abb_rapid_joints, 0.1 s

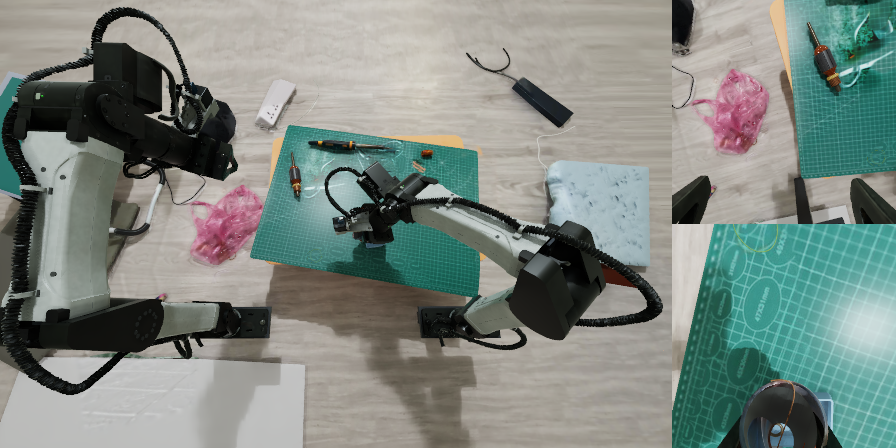R joints 40 100 69 -51 -17 -56, 228 -54 354, -9 30 -95, 99 14 -5, 36. L joints -2 90 105 -84 5 14, 329 281 564, 36 -11 -93, -30 -96 0, 94. Camera 39 23 998, 32 0 -95, 0 -100 0
T_ROB_R: MoveAbsJ [39.7,100.2,68.9,-51.0,-16.9,-56.3], vmax, fine, tool0;
T_ROB_R: g_MoveTo 35.7;
T_ROB_L: MoveAbsJ [-2.3,90.0,105.0,-83.5,5.5,14.1], vmax, fine, tool0;
T_ROB_L: g_MoveTo 93.8;

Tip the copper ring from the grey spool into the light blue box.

T_ROB_R: MoveAbsJ [39.2,100.3,68.9,-48.3,-18.7,-58.1], vmax, fine, tool0;
T_ROB_R: g_MoveTo 30.3;
T_ROB_L: g_MoveTo 94.0;
